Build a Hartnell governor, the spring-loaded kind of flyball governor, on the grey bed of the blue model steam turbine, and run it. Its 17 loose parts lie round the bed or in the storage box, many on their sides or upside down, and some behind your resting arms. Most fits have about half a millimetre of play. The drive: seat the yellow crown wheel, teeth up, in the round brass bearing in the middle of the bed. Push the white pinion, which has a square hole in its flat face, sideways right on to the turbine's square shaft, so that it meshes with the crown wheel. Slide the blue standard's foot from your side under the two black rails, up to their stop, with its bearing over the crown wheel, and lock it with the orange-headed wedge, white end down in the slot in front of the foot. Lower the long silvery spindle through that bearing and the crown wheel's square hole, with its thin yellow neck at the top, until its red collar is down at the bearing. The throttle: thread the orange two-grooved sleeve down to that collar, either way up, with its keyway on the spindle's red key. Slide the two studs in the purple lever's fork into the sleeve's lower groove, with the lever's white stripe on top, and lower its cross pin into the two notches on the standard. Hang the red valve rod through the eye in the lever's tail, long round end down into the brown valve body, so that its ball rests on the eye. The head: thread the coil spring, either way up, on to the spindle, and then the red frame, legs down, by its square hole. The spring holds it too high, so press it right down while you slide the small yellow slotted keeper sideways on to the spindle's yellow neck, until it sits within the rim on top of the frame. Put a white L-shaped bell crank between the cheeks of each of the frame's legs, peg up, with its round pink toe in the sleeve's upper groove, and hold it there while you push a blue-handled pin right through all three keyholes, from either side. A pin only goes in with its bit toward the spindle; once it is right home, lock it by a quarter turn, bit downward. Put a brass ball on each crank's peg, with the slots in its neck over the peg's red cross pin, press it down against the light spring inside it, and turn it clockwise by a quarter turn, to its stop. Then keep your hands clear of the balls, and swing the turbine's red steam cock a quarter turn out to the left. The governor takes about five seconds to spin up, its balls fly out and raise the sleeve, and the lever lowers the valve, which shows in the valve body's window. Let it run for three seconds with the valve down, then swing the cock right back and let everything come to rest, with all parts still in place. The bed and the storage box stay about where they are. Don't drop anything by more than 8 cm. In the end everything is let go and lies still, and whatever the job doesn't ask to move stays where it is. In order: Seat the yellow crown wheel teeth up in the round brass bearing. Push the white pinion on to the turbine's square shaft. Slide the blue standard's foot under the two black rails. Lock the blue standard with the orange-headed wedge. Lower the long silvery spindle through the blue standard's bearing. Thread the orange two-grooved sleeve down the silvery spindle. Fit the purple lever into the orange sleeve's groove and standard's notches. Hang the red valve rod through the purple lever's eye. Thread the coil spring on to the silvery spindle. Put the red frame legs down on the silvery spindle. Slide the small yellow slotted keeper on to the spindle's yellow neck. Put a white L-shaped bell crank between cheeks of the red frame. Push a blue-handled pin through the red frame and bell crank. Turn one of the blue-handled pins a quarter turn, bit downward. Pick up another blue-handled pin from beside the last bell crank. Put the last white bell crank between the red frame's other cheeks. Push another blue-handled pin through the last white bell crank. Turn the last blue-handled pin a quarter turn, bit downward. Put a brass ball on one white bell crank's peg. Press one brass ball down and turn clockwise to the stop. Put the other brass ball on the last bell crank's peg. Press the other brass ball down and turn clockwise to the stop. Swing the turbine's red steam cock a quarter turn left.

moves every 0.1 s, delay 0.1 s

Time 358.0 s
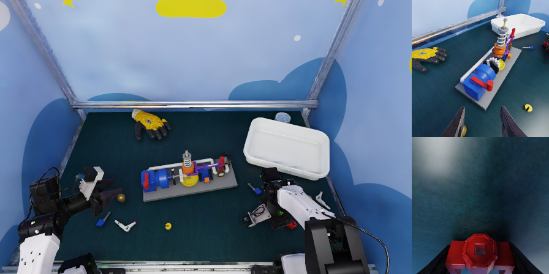C550 R563716335514599506467499594062 L429672342565539565571500430042

R470445531510510515490
R464456527508511518490
R461464524506511520490
R458467526506511521490
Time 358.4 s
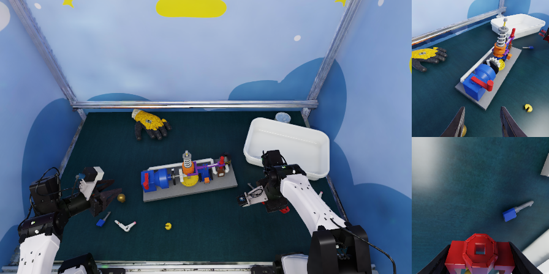C550 R554701345499598517475483595063 L429672342565539565571500430042

R457468529506512523490
R455468531506511524490
R453466533506511525490
R451463534506509526490
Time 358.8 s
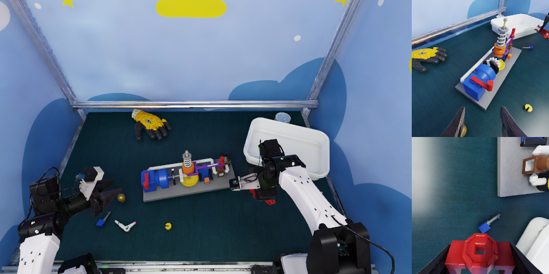C550 R543692352480595523490475596063 L429672342565539565571500430042

R449461535506508527490
R449459534506507528490
R448458533505506529490
R447455532504505529490
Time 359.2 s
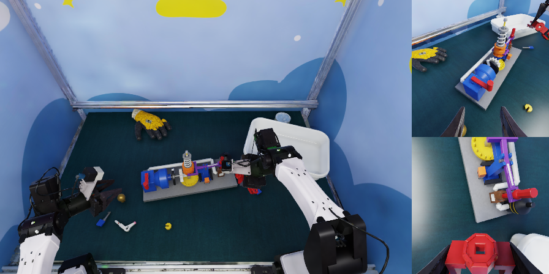C550 R530683360459587528503471596063 L429672342565539565571500430042

R446453531503503530490
R445452529502502530490
R446451526501500530490
R446451522500498530490
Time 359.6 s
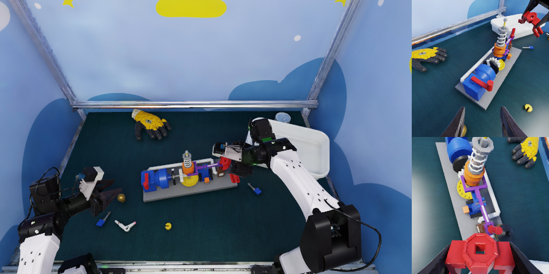C550 R516673368439574529514474595063 L429672342565539565571500430042

R447450520499496530490
R448450517498494530490
R449450514498493529490
R450451510497491528490
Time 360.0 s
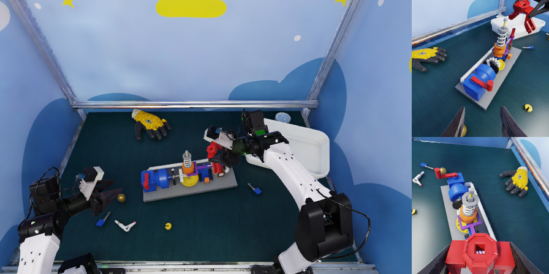C550 R503664372421557524517483597063 L429672342565539565571500430042

R452452507497489528490
R454457504496487527490
R456462501496485526490
R464474499497486521490
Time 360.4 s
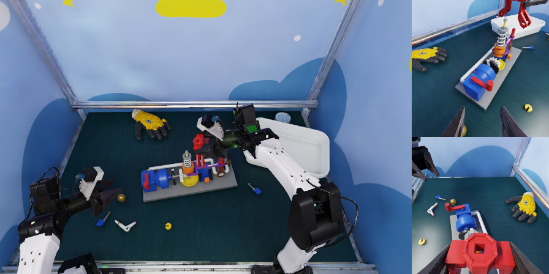C550 R491656374408537513512494599063 L429672342565539565571500430042

R472485498499488517490
R480490498501491512490
R484495497502493509490
R485499497502494507490
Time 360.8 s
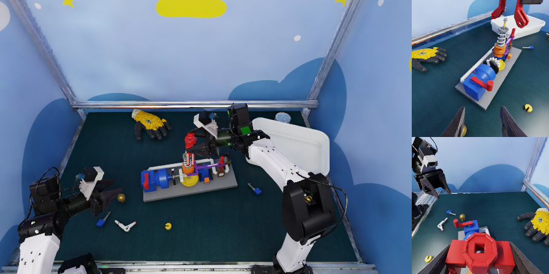C550 R485654373403524502502500600063 L429672342565539565571500430042

R486501498502495506490
R488504499502496505490
R490505500502497504490
R491507501502498503490
